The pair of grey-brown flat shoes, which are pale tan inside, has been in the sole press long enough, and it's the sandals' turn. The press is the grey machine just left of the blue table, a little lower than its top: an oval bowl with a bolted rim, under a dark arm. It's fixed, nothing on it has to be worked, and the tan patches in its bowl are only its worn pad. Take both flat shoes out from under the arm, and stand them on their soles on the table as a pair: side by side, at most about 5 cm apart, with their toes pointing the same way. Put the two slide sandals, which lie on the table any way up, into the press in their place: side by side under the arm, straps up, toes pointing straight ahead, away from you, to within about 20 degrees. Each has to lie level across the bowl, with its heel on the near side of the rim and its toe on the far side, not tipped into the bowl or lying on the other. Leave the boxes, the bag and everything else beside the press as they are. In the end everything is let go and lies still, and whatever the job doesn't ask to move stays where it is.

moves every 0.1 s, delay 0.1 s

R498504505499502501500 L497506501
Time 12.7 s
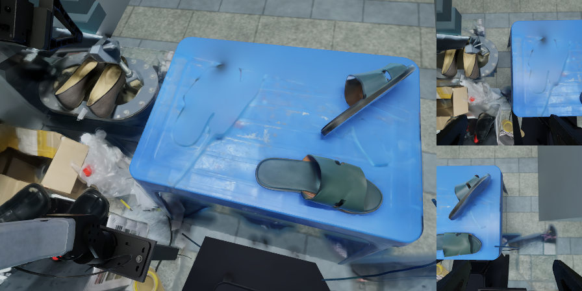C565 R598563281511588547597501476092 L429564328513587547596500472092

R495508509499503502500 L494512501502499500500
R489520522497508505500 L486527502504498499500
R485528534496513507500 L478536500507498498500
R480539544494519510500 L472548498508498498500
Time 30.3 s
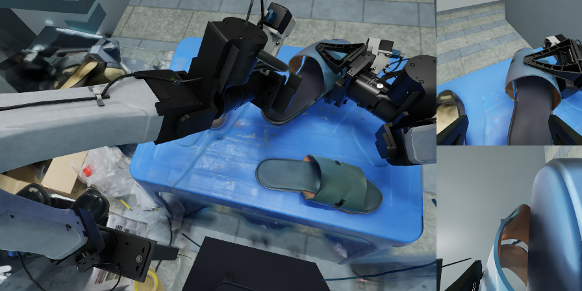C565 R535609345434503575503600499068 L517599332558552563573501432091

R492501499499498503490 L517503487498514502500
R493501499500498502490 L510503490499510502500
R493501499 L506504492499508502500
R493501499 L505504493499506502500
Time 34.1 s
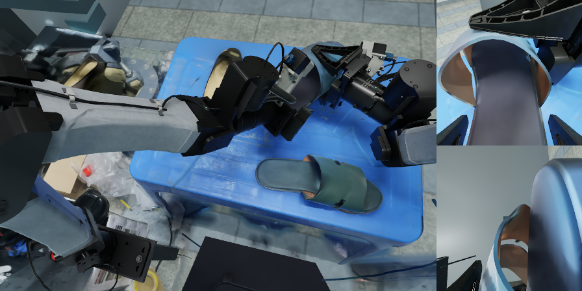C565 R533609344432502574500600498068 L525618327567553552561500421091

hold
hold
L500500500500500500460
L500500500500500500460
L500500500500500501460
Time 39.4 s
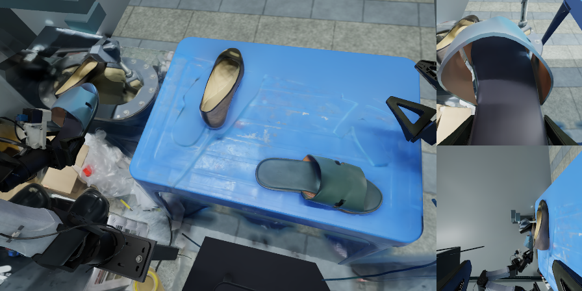C565 R563596317432500573499600499091 L382644327524557579596499472072

L502523538509508497490
L513517543507507495490
L521512546504505492490
L521511547502502491490
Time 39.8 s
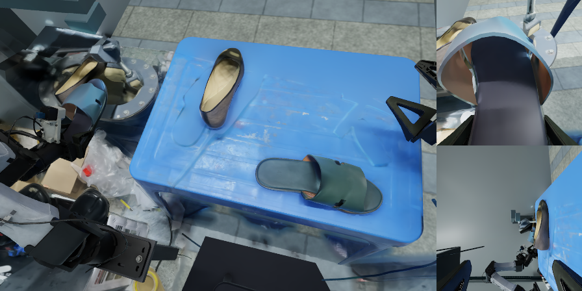C565 R563596317432500573499600499091 L381654340528552581593506465072

L518512548500500492490
L516514548498499492490
L513514547497498493490
L511513545498497494490
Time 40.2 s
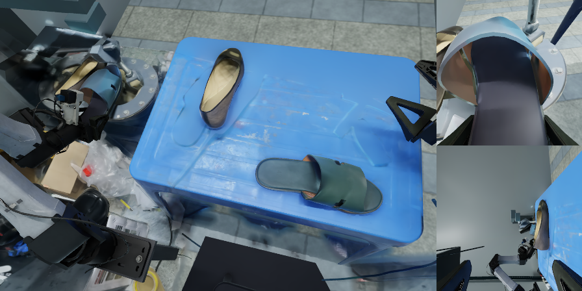C565 R563596317432500573499600499091 L387659356531550581592504462072

L508511541498497496490
L506510537497498496490
L502510531496498497490
L500510526496499498490
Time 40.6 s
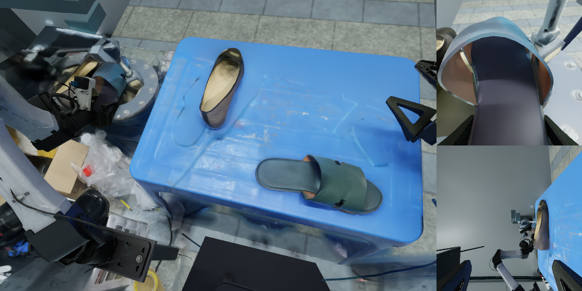C565 R563596317432500573499600499091 L390663368531551580593501463072

L499510517497499499490
L499509511497500499490
L500507506
L500505503
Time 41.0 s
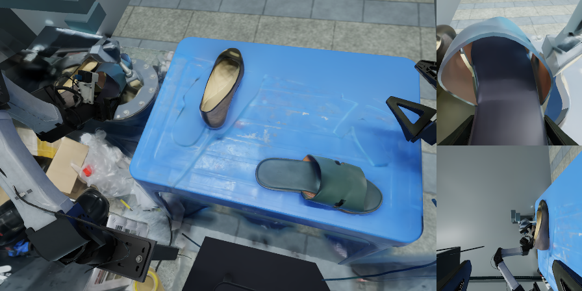C565 R563596317432500573499600499091 L389666373530553579593500464072

L501505502
L502505501
L502505501
L502505501
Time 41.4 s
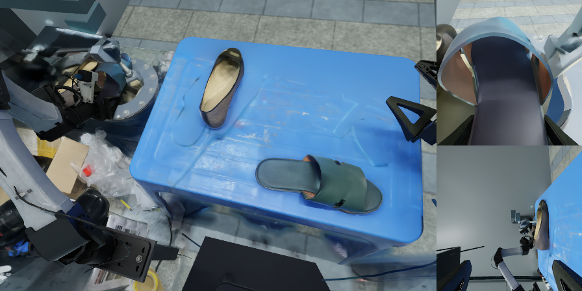C565 R563596317432500573499600499091 L389666374530553579593500464072

L502505501
L502504500
L502504499
L502504499
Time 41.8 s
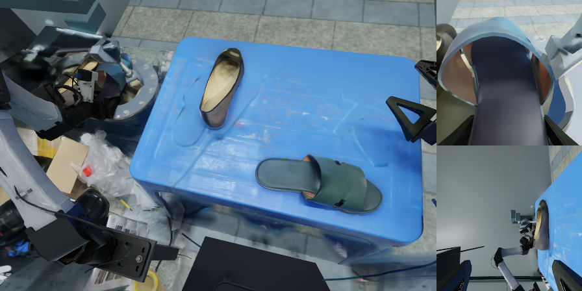C565 R563596317432500573499600499091 L389666374531554579593499464072

L502504498
L502503499
L502503498
L502503498499500499521
L502503498499500499521
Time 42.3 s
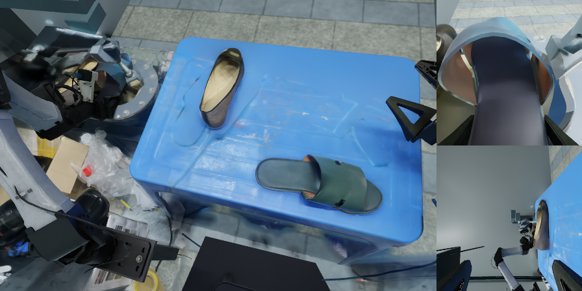C565 R563596317432500573499600499091 L389666375531553579593499464073

L502503498499500499518
L503504496
L503504496
L503504496
L501500495
L499496495
L495486495
L491476495
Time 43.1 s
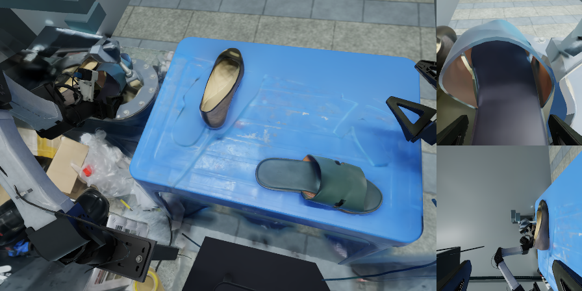C565 R563596317432500573499600499091 L389666375532553578593498463091

L488472497
L487469500504500504500
L484468499506499504500
L483467496507499504500
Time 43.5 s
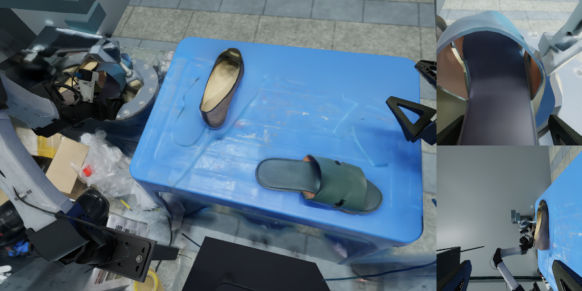C565 R563596317432500573499600499091 L390666372534557574593493463091

L479464486507499504500
L477461476507500504500
L473458467508500504500
L471456464509501505500
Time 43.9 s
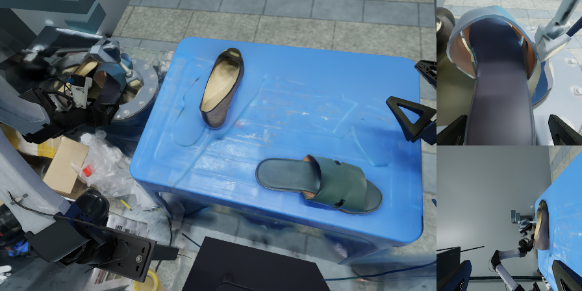C565 R563596317432500573499600499091 L387663364534558574593491465091

L460457476512501505500
L450459490516501505500
L438462505519500504500
L428463517521500504500
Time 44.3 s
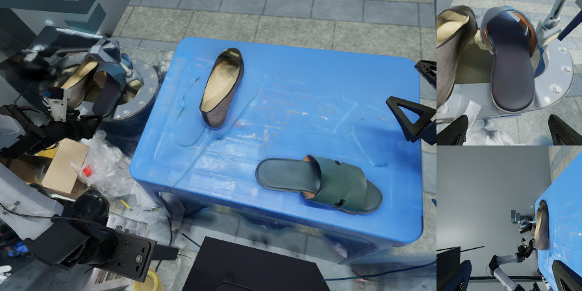C565 R563596317432500573499600499091 L377658354533555577594490467091

L432470518519500502500
L441478514516501501500
L457480510513501501500
L466479508511501502500
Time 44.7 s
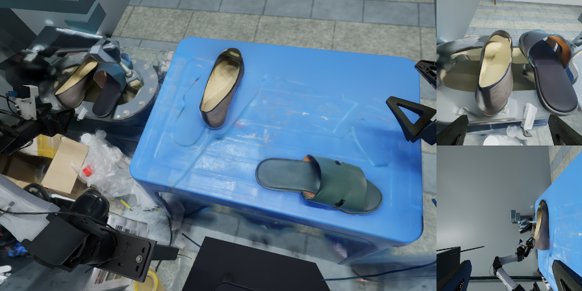C565 R563596317432500573499600499091 L357654359531543585595494468091

L478480504509501502500
L484482503507501503500
L487484501506500503500
L487485501505500504500
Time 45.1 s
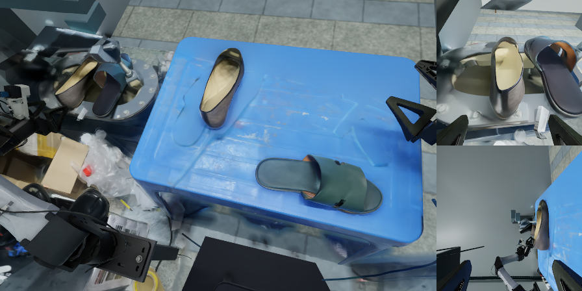C565 R563596317432500573499600499091 L354652360533539586594494467091

L487485501505500504500
L486485501505499504500
L488487501504499503500
L492489501503500503500
